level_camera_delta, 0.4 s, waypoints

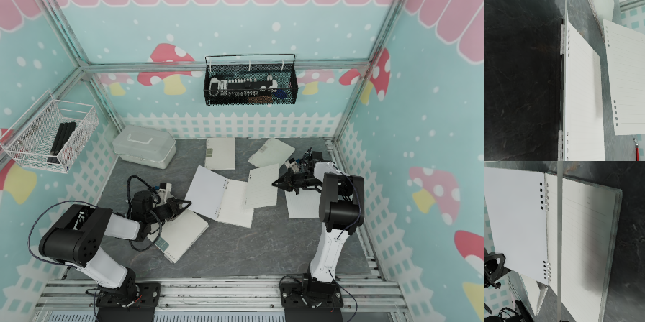R 134 781 517, -85 50 17, 49 87 -11, 1. L -223 813 445, 76 36 55, 48 -88 -8, 2. Camera 882, 0 77 64, 100 1 0

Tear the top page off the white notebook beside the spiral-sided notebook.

R502499496497499499499 L497498505502498500498
